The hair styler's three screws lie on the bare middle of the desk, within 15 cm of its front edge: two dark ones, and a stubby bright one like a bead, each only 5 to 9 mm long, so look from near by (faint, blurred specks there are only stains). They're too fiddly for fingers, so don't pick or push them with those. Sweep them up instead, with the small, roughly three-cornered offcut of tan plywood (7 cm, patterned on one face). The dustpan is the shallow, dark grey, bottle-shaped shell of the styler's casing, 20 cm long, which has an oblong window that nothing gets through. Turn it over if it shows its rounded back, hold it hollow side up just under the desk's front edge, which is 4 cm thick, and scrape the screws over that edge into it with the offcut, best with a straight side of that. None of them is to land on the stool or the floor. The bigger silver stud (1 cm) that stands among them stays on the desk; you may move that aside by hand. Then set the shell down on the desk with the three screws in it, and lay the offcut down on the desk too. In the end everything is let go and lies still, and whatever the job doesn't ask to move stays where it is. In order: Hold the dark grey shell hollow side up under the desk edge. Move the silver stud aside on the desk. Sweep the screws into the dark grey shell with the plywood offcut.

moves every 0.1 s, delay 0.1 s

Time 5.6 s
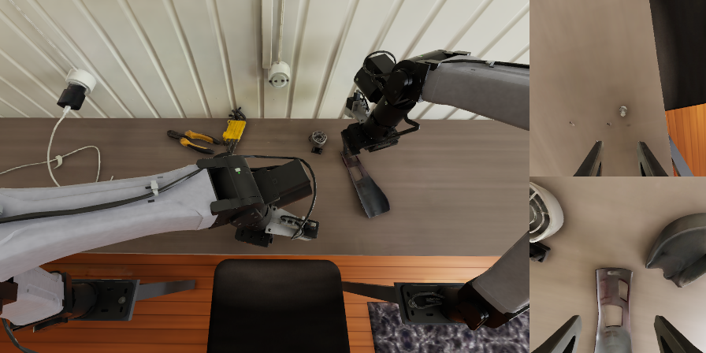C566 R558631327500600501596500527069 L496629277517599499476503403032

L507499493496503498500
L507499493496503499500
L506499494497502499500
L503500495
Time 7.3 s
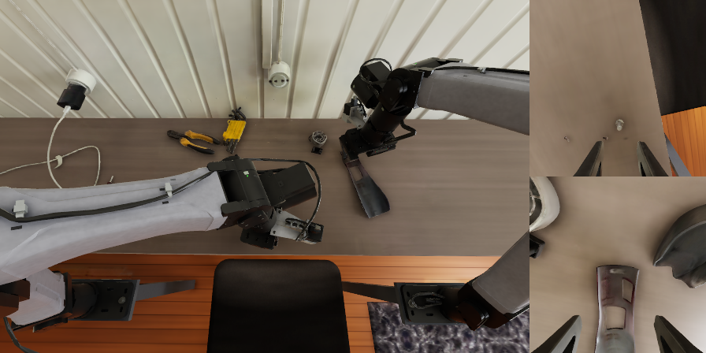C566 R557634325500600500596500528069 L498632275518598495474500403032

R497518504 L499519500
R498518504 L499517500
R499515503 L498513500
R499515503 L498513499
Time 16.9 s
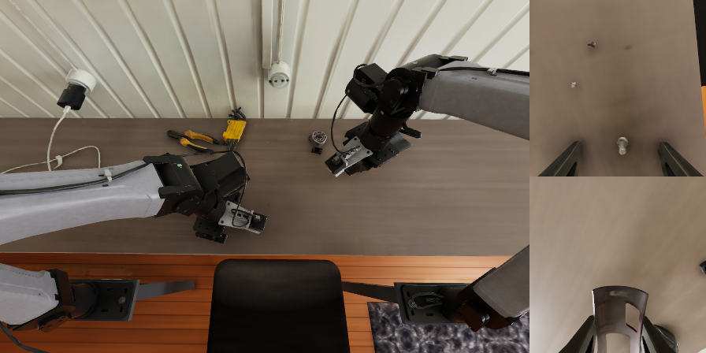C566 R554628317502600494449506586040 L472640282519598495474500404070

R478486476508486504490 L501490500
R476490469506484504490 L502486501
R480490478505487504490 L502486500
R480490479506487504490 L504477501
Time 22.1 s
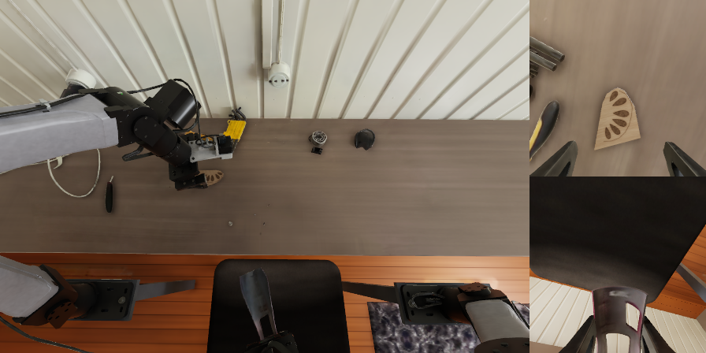C566 R499656215500600502405501469039 L455630312523597505522500403080

R495512503
R496512504
R496509504
R496506504
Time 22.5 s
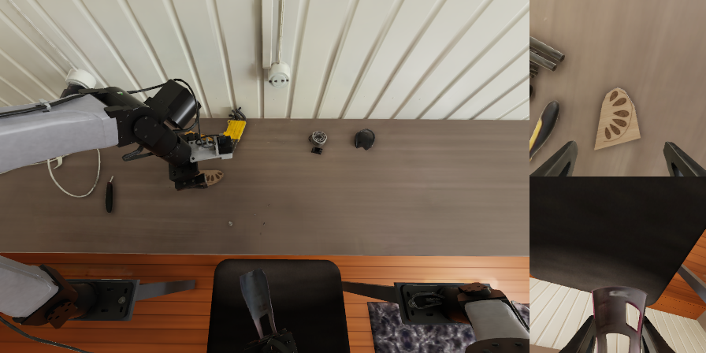C566 R499659215500600502405501469039 L455630312523597505522500403080

R496504503
R496503503
R496503503
R497503503
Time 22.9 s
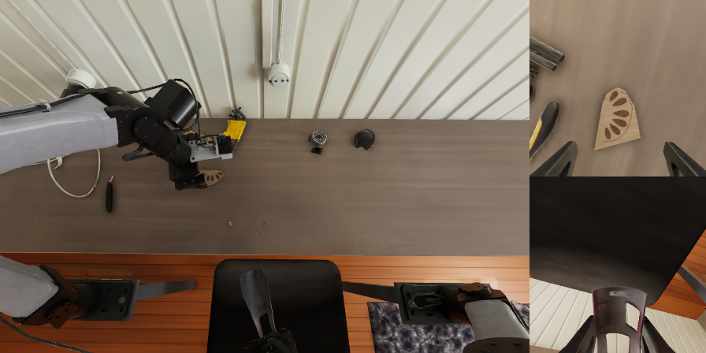C566 R499659215500600502405501469039 L455630312523597505522500403080

R497503502
R499503502
hold
hold
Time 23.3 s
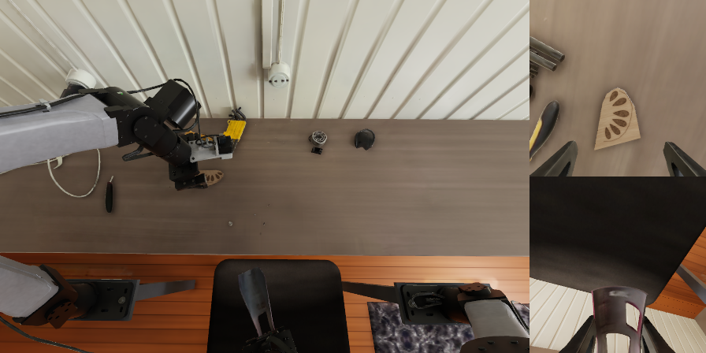C566 R498660216499600502405500468039 L455630312523597505522500403080

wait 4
L501505501
L501511501
L502517502
L501520501
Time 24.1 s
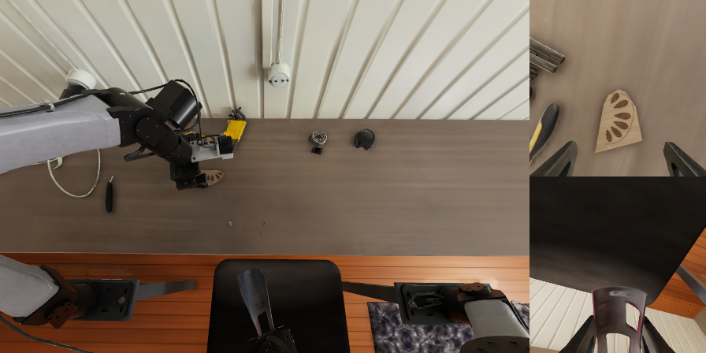C566 R498660216498600502406499467039 L455631312523597506522500403080

L499521499
L497521497
L496519496
L496517496
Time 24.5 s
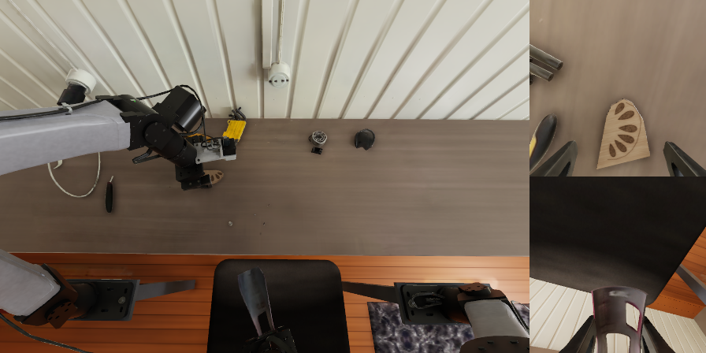C566 R498660216498600502406499467039 L456635314524597506522501403080

L496513495
L496514494
L496515494
L495516493
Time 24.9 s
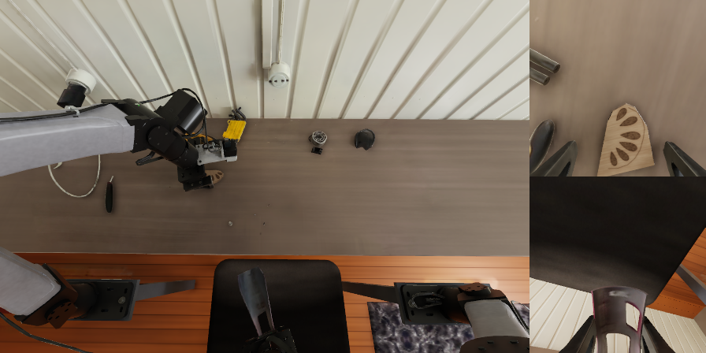C566 R498660216498600502406499467039 L457637314524597507522502403080

L495514494
L495511494
L495508494
L495508493
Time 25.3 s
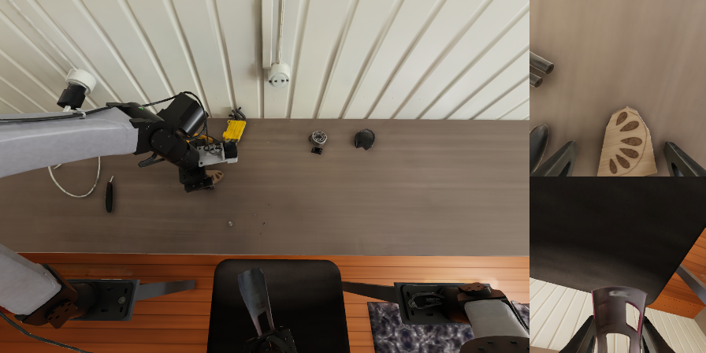C566 R498660216498600502406499467039 L457639315524597507522502403080

L494508493
L494508493
L495507494
L497504496
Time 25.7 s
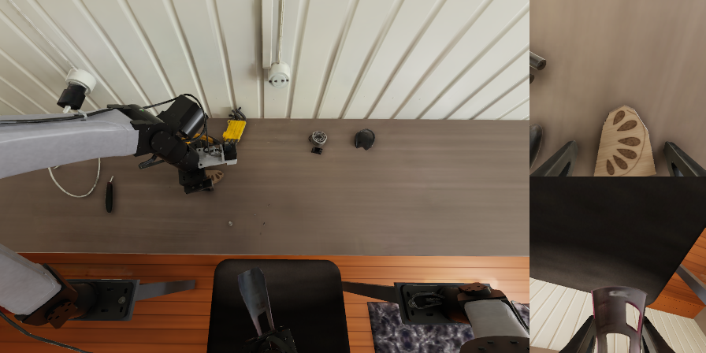C566 R498660216498600502406499467039 L456640314524597506522501402080

L497504496
L497504496499499501460
L497503496499499501460
L495503498499499502460
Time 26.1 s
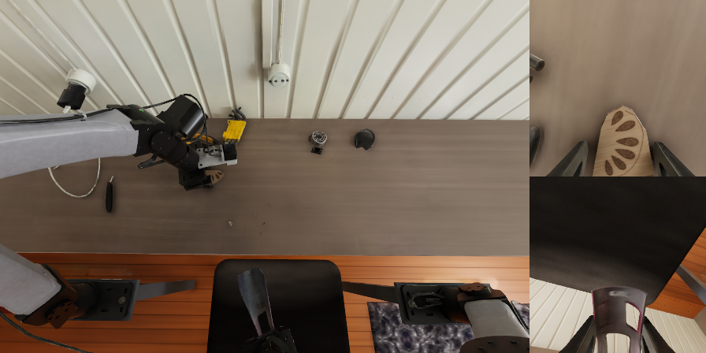C566 R498660216498600502406499467039 L457640314525597506522500402055

L495503497499499502460
L495503497499499502460
L496503497499499502460
L495503497
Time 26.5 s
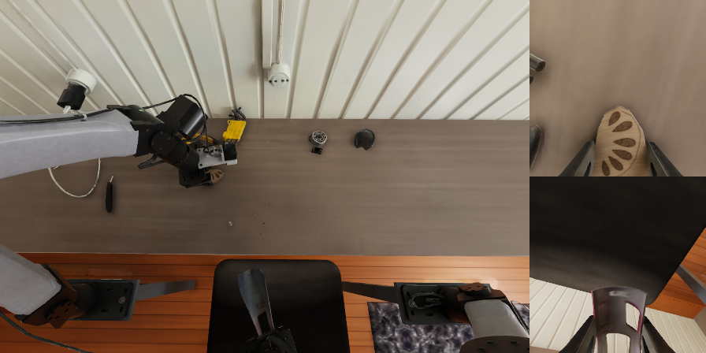C566 R498660216498600502406499467039 L457640314525597506522501402048

L495503497
L495502497
L495502497
L500500500500500500490
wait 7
R501500505 L503493499
R501500510500501500490 L506486499
R501500519 L518479496500497500490
R499498525500501501490 L532472495501494499490
R497496519 L531472497502494499490
R494494516500498504490 L534479498502491499490
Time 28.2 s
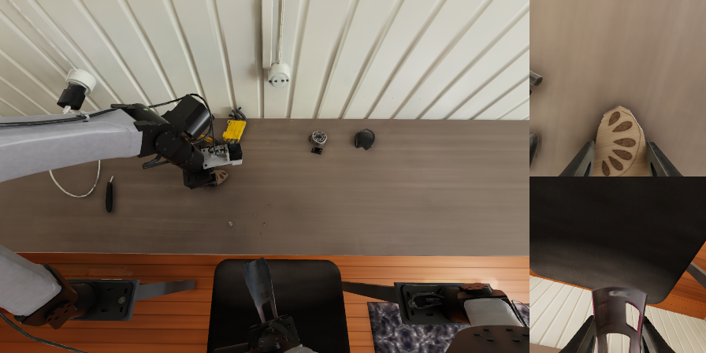C566 R500662222502600503404503471039 L462637312526596506523500403048

R492492513500497505490 L533487498501487501490
R491491513500497505490 L534491499501485501490
R489489514500498506490 L540492497501485501490
R488488514500498506490 L541492498501483500490
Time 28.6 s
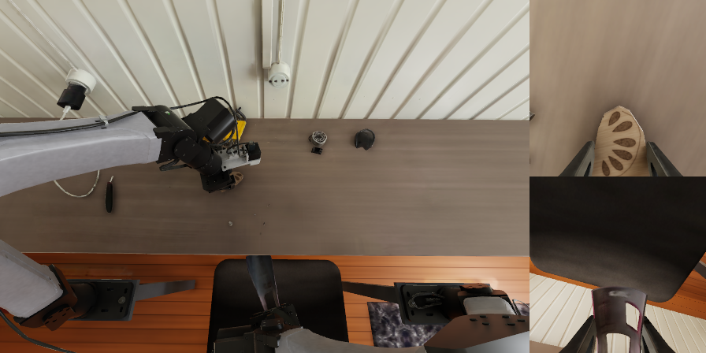C566 R501663227504600503404504471039 L473636309525597507532499405048

R489488511500497506490 L539491501502483500490
R489487507500497506490 L540490500503483500490
R489487503500497506490 L540490499503482501490
R489486500500497506490 L538491500503483501490
